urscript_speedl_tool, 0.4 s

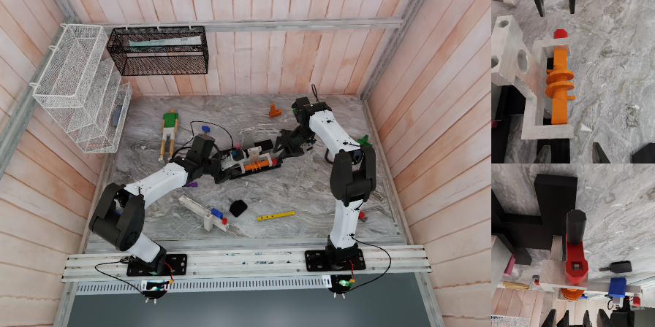R 109 838 506, -55 82 -13, 32 6 -95, 31. L -39 847 451, 74 63 24, 23 10 -97, 31. Camera 966, -1 87 49, 100 1 0

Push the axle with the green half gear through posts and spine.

speedl(in_tool([-0.001, 0.000, 0.000, 0.00, 0.00, 0.01]), a=5) # right
rq_move(170) # right
speedl(in_tool([0.000, -0.001, 0.000, 0.00, 0.01, -0.01]), a=5) # left
rq_move(170) # left
